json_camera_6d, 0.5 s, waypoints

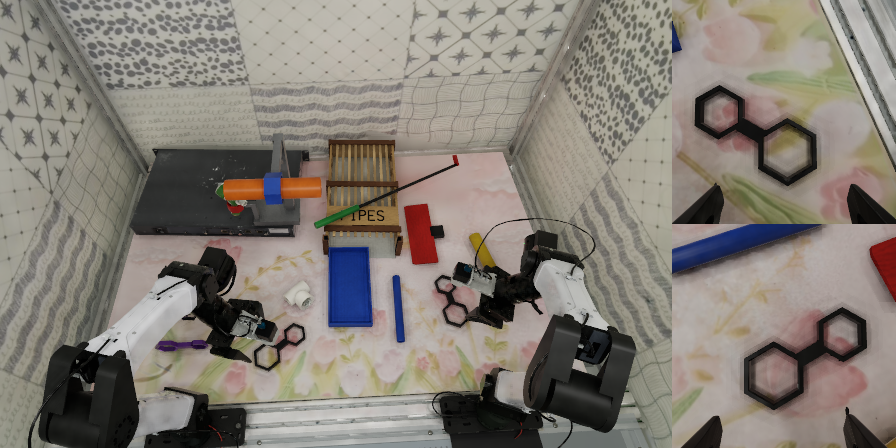R 309 175 907, -42 37 83, 34 -78 52, 76. L -174 251 862, 47 63 61, -34 77 -53, 77. Camera 928, -2 -57 -82
{"right": {"position": [0.309, 0.175, 0.907], "rotation": [-0.843, -0.499, -0.202, 0.339, -0.784, 0.520], "gripper": 0.076}, "left": {"position": [-0.174, 0.251, 0.862], "rotation": [0.812, -0.042, -0.582, -0.342, 0.774, -0.533], "gripper": 0.077}}

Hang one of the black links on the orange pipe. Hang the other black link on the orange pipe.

{"right": {"position": [0.303, 0.176, 0.903], "rotation": [-0.826, -0.514, -0.232, 0.334, -0.777, 0.533], "gripper": 0.077}, "left": {"position": [-0.174, 0.251, 0.859], "rotation": [0.812, -0.041, -0.582, -0.340, 0.776, -0.530], "gripper": 0.078}}
